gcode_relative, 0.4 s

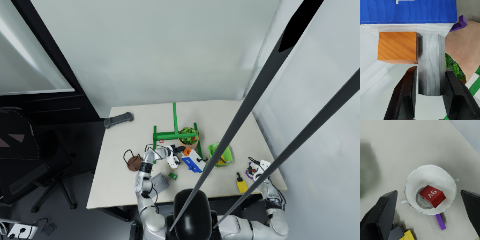R 277 -407 108, 69 -31 -65, -42 -91 -1, 72. L 397 10 182, 43 -74 -51, 26 64 -72, 24. Camera -59 41 1023, 62 -3 -78, -6 -100 -1

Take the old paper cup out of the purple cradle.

T1 G91 G1 X-4.3 Y-0.1 Z-9.2 A0.2 B-0.3 C-3.5 S81.6
T2 G91 G1 X0.0 Y0.0 Z0.0 A0.0 B0.0 C0.0 S0.0
